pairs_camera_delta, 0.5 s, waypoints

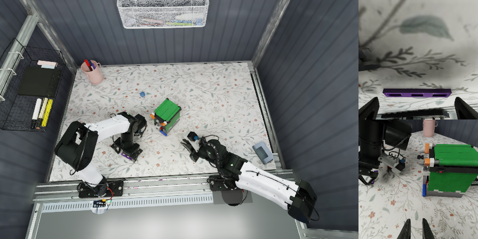R 23 104 883, -77 -31 55, 57 -73 38, 15. L -261 181 967, -19 72 66, 88 42 -21, 92. Camera 965, 0 -46 -89

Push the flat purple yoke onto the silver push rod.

R: position x=+0 y=+0 z=+0 rotation rx=+0.1 ry=+0.4 rz=+0.3 grip=+1 | L: position x=+2 y=+0 z=+5 rotation rx=+0.3 ry=-0.1 rz=-0.1 grip=+1
